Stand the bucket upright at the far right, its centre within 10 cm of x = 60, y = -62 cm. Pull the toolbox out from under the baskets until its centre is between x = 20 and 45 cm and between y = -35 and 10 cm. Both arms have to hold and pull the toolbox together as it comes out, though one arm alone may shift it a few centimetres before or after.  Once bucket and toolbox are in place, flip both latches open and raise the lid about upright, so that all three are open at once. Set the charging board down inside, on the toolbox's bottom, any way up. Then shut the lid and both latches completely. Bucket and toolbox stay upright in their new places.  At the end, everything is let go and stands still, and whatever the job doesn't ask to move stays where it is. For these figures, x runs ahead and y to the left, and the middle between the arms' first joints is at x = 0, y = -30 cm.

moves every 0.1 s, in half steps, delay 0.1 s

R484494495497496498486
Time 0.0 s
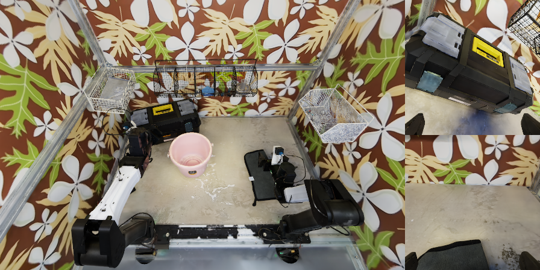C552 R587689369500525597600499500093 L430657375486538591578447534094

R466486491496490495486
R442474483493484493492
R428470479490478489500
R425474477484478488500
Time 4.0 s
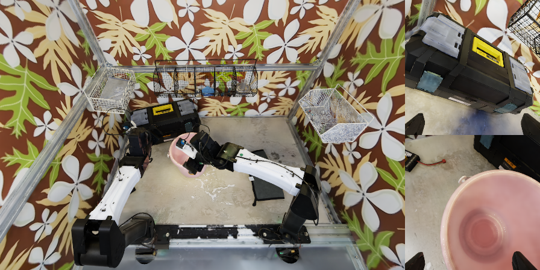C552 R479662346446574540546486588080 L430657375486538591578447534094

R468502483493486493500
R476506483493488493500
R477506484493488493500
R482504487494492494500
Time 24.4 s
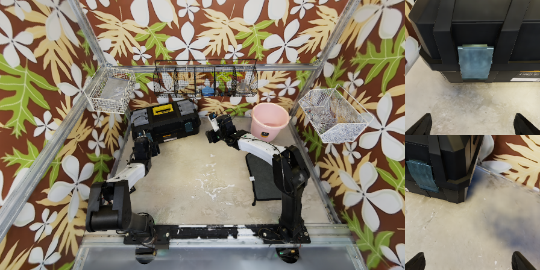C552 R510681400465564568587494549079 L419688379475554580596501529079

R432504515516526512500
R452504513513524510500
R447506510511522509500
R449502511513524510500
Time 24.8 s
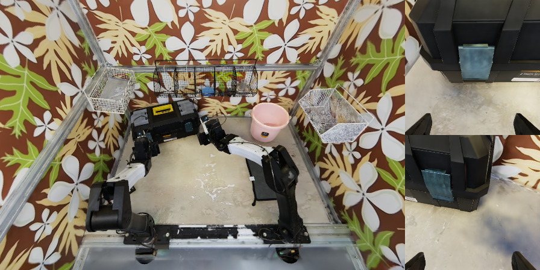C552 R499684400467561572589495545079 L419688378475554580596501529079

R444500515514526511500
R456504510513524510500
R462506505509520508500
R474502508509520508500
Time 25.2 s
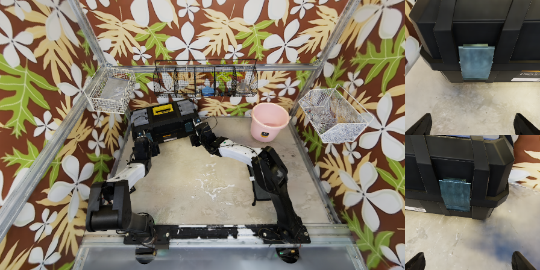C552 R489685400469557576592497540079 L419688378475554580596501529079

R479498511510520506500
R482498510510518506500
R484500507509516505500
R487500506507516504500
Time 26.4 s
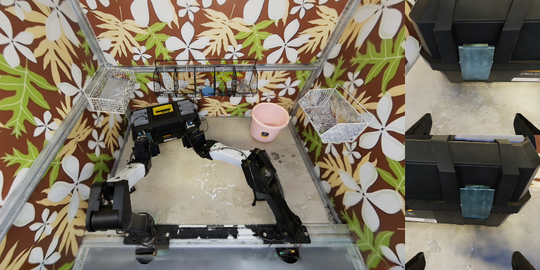C552 R481687400473553580594499533079 L419688378475554580596501529079

R507502504503510502500
R505502503503510502500
R507502504503510502500
R505502503503510502500
R505502503503510502500
R507502504504510500500
R505502503504510500500
R505502503504510500500
R505502503504508500500
R505502503503508502500
R505502503503508502500
R505502503503508502500
R505502503503508502500
R505502503503508502500
R505502503504508500500
R504504500503506499500
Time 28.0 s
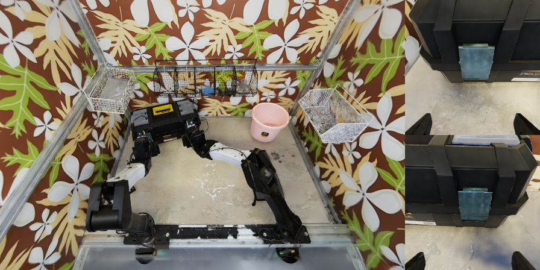C552 R481686401474552581595499531079 L419688378475554580596501529079

R503506499
R501508498
R501508498
R501506498
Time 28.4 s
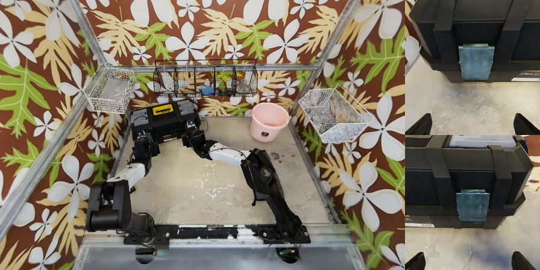C552 R481686401475551582595499530079 L419688378475554580596501529079

R501506498
R501504498
R501504498
R500510504 L497504508
R499516513 L496510518
R493530534 L492522540
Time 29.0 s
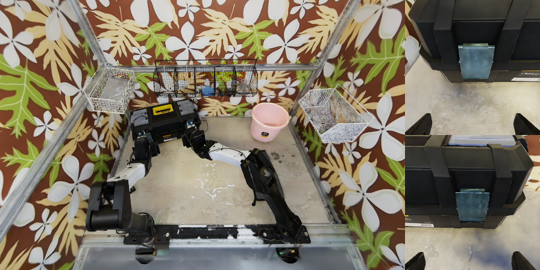C552 R481687401475551582596499530079 L418689379475555580596501529079

R490536550 L490524558
R491526541 L490504555507500500500
R498520541 L488488558512500500500
R499510539 L488480558514500500500
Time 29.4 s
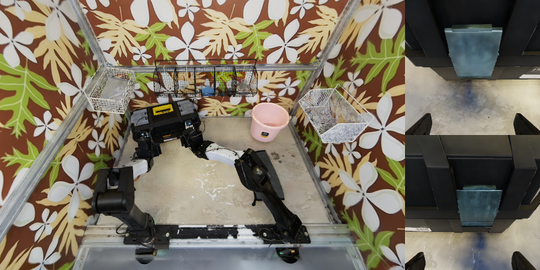C552 R478693406476551582596499529079 L418698383475559577595503530079

R495504542 L487484560512500500500
R497510536 L486486553510500499500
R500516526496496495500 L489482545507500500500
R502518520494496494500 L489478540509500501500
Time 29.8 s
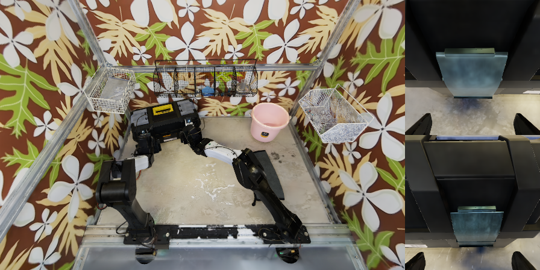C552 R477693412475549584596501528079 L416699390474557578595502531079

R504516517494496494500 L491478534507500500500
R504512517494496494500 L491484530507502500500
R504510517494496494500 L489484529
R504512517497496493500 L489484529
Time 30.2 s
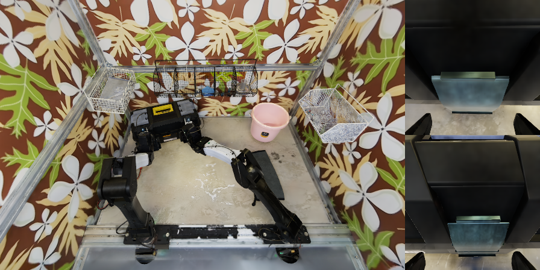C552 R476693415474549583596501529079 L415699393473556578595502531079

R506512513495498492500 L492482528
R505516510495498492500 L495482527
R507514507494498494500 L495482523
R510512504496498495500 L496482518
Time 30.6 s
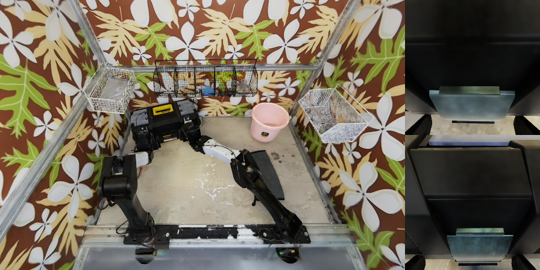C552 R475694417474549583596501529079 L415699395473556579595502531079

R510512504496498495500 L495482516
R510512504496498495500 L495482516
R510512504496498495500 L495482516
R510512504496498495500 L495482516
R510512504496498495500 L496482514
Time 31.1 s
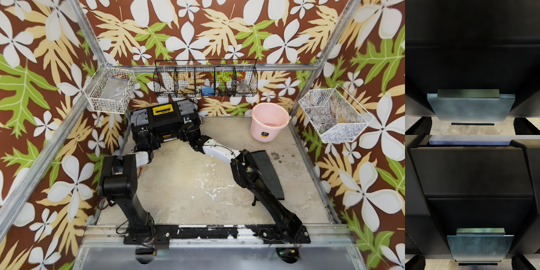C552 R475694417474550583596501529079 L415699395474556579595502530079

R510510504496498495500 L496482514
R505508503 L496482514506500499500
R502504501 L496482514507500500500
L497482512507500500500
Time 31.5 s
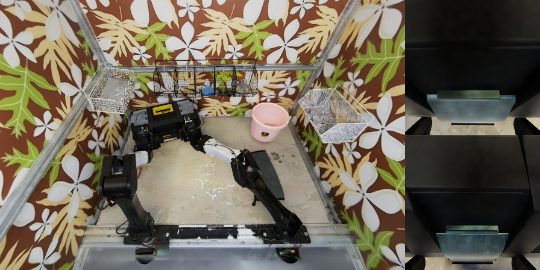C552 R476695417475552582596500529079 L414699395474557578595502530079

L497482512507498500500
L497482512507500500500
R500498500502500501460 L497482512507500500460
R500498500502500501460 L497482512507500500460
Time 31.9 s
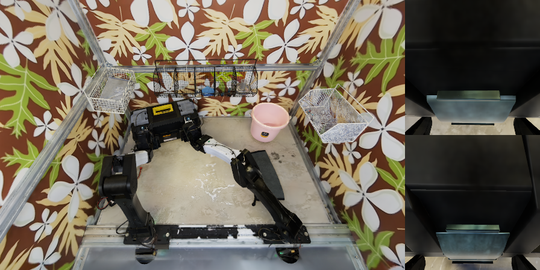C552 R476695417475552582595499530070 L414699396474557578595502530070

R500498500502500501460 L497482512507498500460
R496498500502498501460 L498482511507498500460
R494498499502498501460 L498482511507498500460
R494498499502498501460 L498482511507498500460
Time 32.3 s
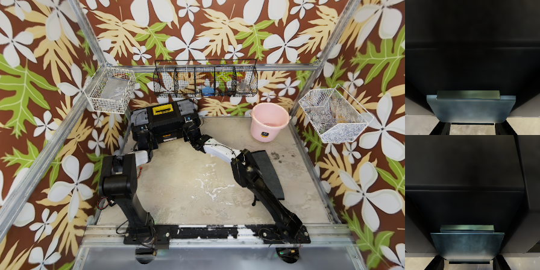C552 R477695417476552582596499529043 L414699396475557578595502530043

R496498500 L500482512507500500490
R496498500 L500482512507500500490
R496498500 L500482512507498500490
R494498499 L498482511507498500490
R496498500 L497482512509498501490
R496498500 L500482512507500500490
R496498500 L500482512507500500490
R496498500 L500482512507500500490
R494498499 L498482511507498500490
R496498500 L498482511507498500490
R496498500 L498482511507498500490
R497498498 L498482511507498500490
R497498498 L498482511507500500490
L500484512507500500490
L500484512507500500490
L498482511507500500490
L498484511507500500490
L498484511507500500490
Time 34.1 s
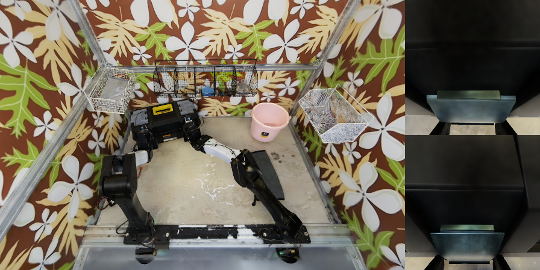C552 R477695418476551582596499529043 L414699396475557578595502530043

L499484509507500500490
L499482509509500501490
R508500491 L506492499504500500490
R515502483498502499490 L513500487500502500490
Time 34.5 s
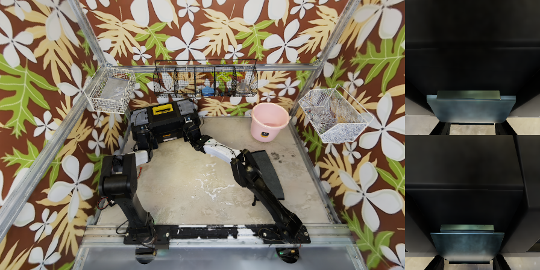C552 R477695418476551583596499529043 L414699396475557578595502530043

R526502469 L524502477
R538504458493506496490 L534502467500506500490
R552502443489508495490 L545504455500508500490
R562504435487510494490 L551504447500508500490
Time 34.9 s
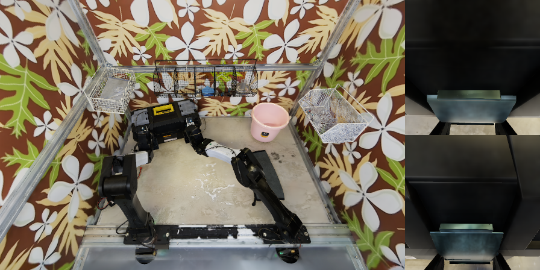C552 R479695416474545585596500529043 L416699395475557579596501529043

R570506425487512494490 L557506441497508501490
R571506419487514494490 L558506437496510502490
R573508416487514494490 L560508434496510502490
R572508413487514494490 L559510431498510503490
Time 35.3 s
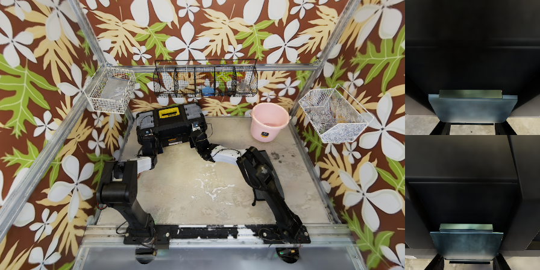C552 R488695406477546586597500526043 L424699388479556580597500525043

R556510431487512494490 L545508446498508503490
R556510431487512494490 L544510445498508503490
R561510427490512494490 L548510441495508504490
R559510428490512494490 L547510442495508504490
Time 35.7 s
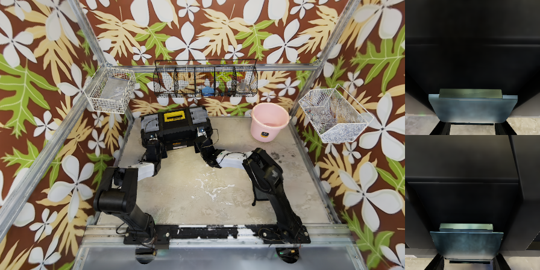C552 R496695398480546586598500522043 L431699382482556581598500522043

R563510424487514494490 L550510439495510504490
R563510421489514495490 L551510437495510504490
R558510425490514494490 L546510441495510504490
R563510421490514494490 L550510439495510504490
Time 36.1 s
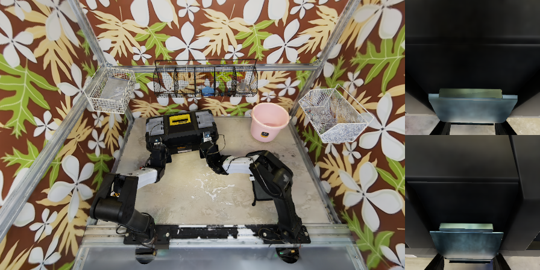C552 R504695389484547587598500518043 L439699375485556582598500518043

R564510420490514494490 L552510438495510504490
R561510425491512495490 L548510441495510504490
R563510421491514495490 L550512439495510504490
R564510420491514495490 L551512437497510505490
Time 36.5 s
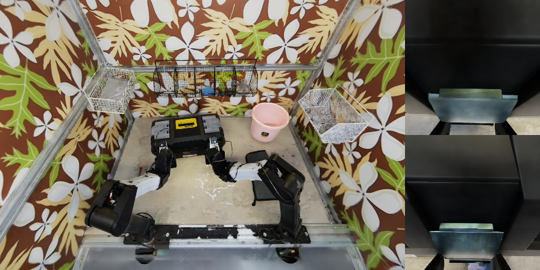C552 R512695380487547587599500514043 L446699369488556582599500514043

R554508428491512495490 L542512444497510505490
R559510424491514495490 L546512441497510505490
R560508422491514495490 L548510438497510505490
R552508431491510495490 L538512446497510505490
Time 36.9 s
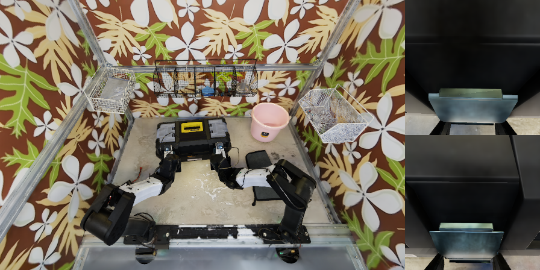C552 R519696371491548587599500510043 L454699363491555583599500511043

R554508428493512496490 L539512444495510504490
R554508428493512496490 L542510444497510505490
R558508421493512496490 L548512438497510505490
R557510423493512496490 L544512440497510505490
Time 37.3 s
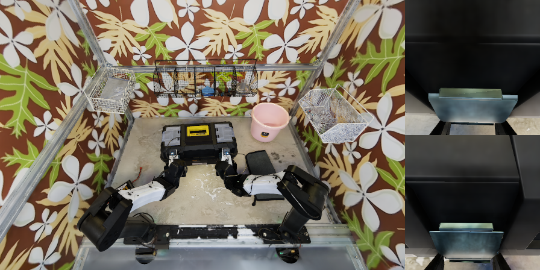C552 R527696363495548588600500506043 L461699357494555583600500507043

R541508441493508496490 L528512454497508505490
R534508448493508496490 L522512460497508505490
R529508452493506496490 L520510460497508505490
R531508453495506497490 L519510462497508505490
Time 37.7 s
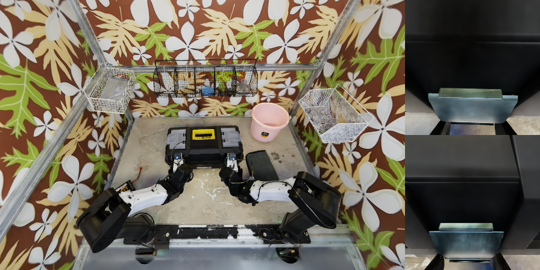C552 R533696356498548587600500502043 L467699352496555583600500505043

R530508455496506495490 L518512464496508507490
R525508459495504497490 L514510469496506507490
R523508463493504496490 L512510470494506506490
R520506468493504496490 L509510475494506506490
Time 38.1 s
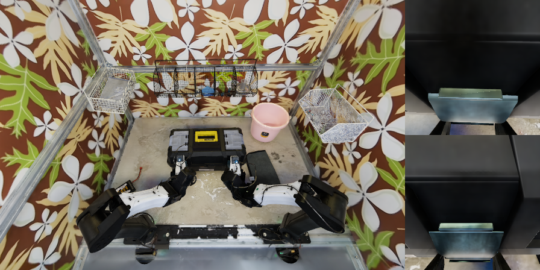C552 R536696353499548588600500500043 L470699350497555584600500503043

R517508473493502496490 L504510479494506506490
R512506477496502495490 L503510480494506506490
R512508477502502497490 L500512481501506506490
R512508477508502495490 L500512481509506505490
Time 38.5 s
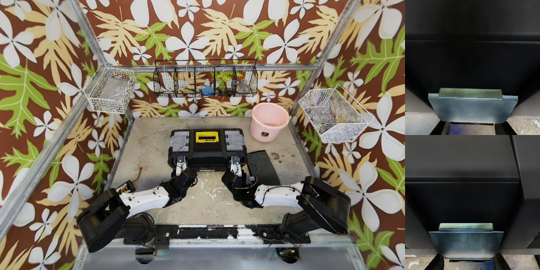C552 R536696352500548588600500500043 L470699349497555584600500503043

R510508476519502495490 L500514481519504507490
R508510479525502497490 L497516482527504505490
R507510481528502496490 L496516483532504506490
R507510481528502496490 L495516485531504507490
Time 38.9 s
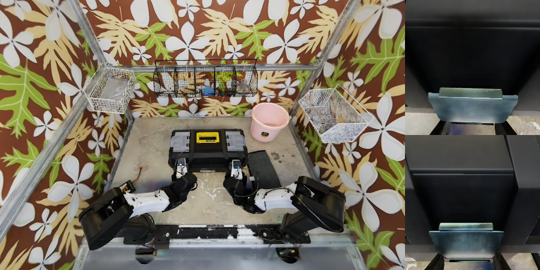C552 R537696350500538592600500500043 L471699348498545589600500502043

R507510481524502496490 L495516485524502508490
R506510483519502495490 L495516485517502506490
R506510483511502497490 L495516485509504508490
R506510483 L495516485502504508490
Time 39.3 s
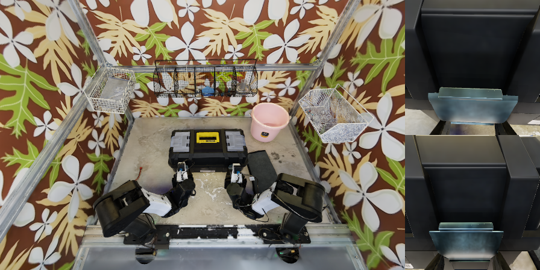C552 R537696349500525597600501500043 L471699347497531595600500503043

R506510483 L495516485497504508490
R505510484 L495518485496504507490
R505510484 L497518486496506507490
R505510484 L497518486495506509490
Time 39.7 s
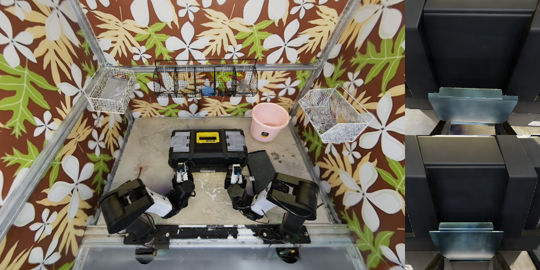C552 R537696349500523597600501500043 L471699347497529596600500503043

R505510484 L497518486495504509490
R505510484 L495518485495504509490
R503506492499500497528 L497508493498502503527
R500500500500500500528 L500500500500500500527
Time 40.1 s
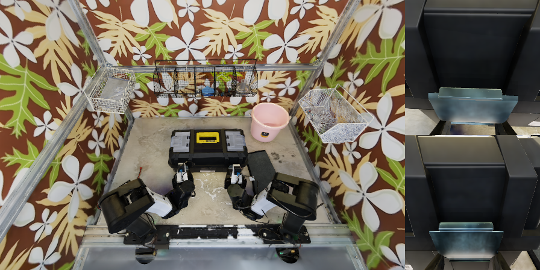C552 R537696349500523597600501500044 L471699347497529596600500503044

R499494490494500499525 L499492490494502501525
R500486481488500500500 L496492476488502504500
R503468462475500499500 L492472455475506506500
R504456444463498498500 L487462438461506509500
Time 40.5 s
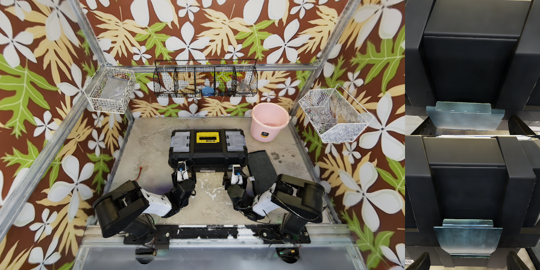C552 R537694347498526597600500501069 L473695348499528596600496502069

R512448451450500493500 L474462439447508517500
R526454462439500484500 L464474447437510527500
R549468478432498477500 L448498463431514532500
R566466492429496477500 L425518477431512532500
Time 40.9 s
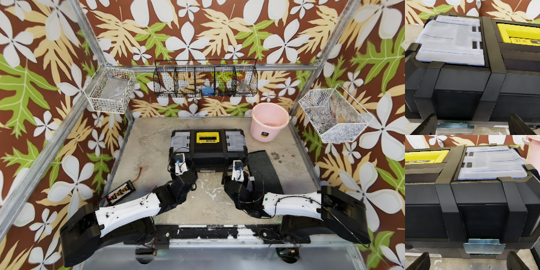C552 R533682343493538592600506505069 L475677345505538592599488499069

R576482495440498479500 L422552478440510533500
R567510487452498479500 L445568468449514530500
R545534476460494480500 L468564464459516524500
R533528481470494484500 L477548469470514519500
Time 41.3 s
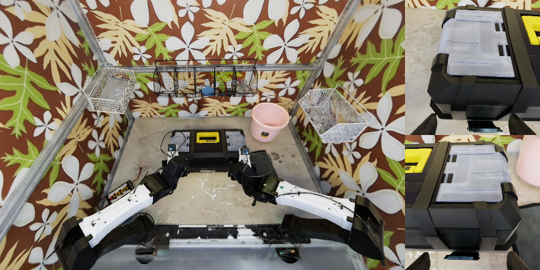C552 R541677347495559581600504503069 L466675347503557582600495500069

R528504494479498492500 L476532478477510514500
R526490500484500495500 L476528483481508512500
R522484502488500497500 L474526484481506512500
R517486499490500496500 L480524483484506511500
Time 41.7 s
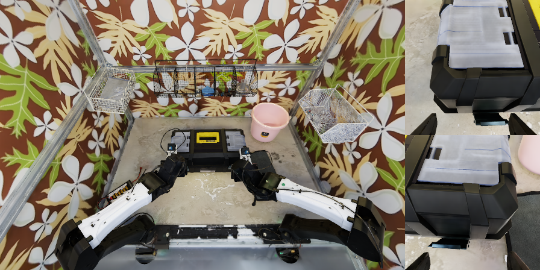C552 R544680346496567574600500506069 L464677347504563578600497497069

R515488495495500497500 L487524480486506510500
R511488493 L488528478486504510500
R512486496 L488528478488502512500
R512486496 L488528478488502512500
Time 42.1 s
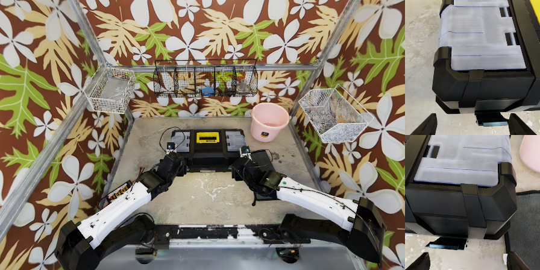C552 R544680347495569572600499507069 L464676348505564577600497496069

R514484497 L487526480489502510500
R514484497 L487524480489502510500
R514484497 L487524480489502510500
R514484497 L487524480489502510500
R514484497 L487524480489502510500
R511484497 L487524480489502510500
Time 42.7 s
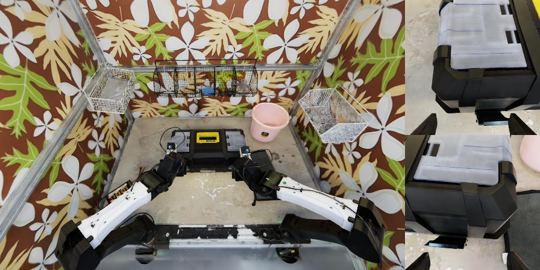C552 R544680346495570571600499508069 L464677348505565576600498496069

R510486499 L487520483492502509500
R507494500 L490516486494500506500
R507498500 L494512491
R504498500 L495510492
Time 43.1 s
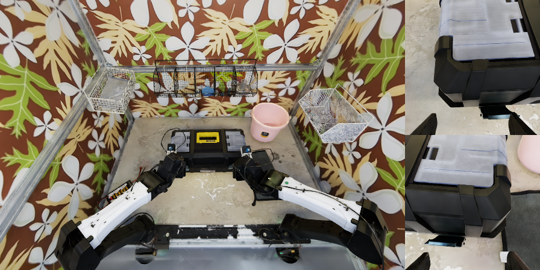C552 R545679346496570571600499507069 L463678346503567574600501495069

R504496500 L495508492
R504496500 L497508493
R503496502 L497508493
R503496502 L497508493
R503496502 L496508495
R503496502 L496508495
R503496502 L496508495
R503496502 L497508493
R503496502 L497508493
R503496502 L496508495
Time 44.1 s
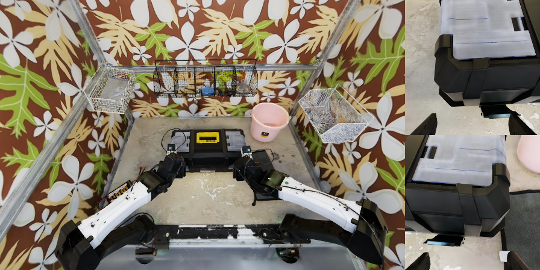C552 R545679346496570571600498507069 L462679346503567574600501495069

L494508494
R501502506 L494512499
R501508510 L493518503
R501522522 L494534510
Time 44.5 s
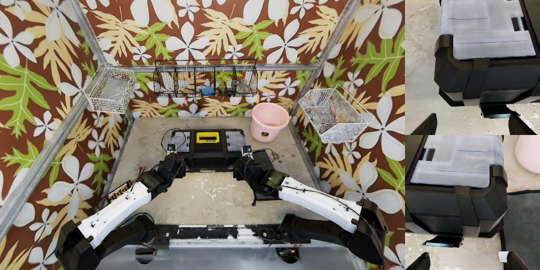C552 R546679346497570572600499506069 L462679346503567574600501495069

R497536531 L495548520
R494558525 L497562520
R490574513497494498500 L501564517
R488578497496492500500 L503560507
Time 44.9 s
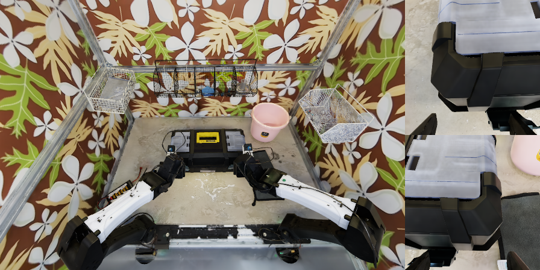C552 R548682350499569572600499502069 L461685348502568573600501496069

R486570492497492501500 L503570492
R494578472494492499500 L499576471495504504500
R498584454490492494500 L497576458492504505500
R504582441487492490500 L497562449494502506500
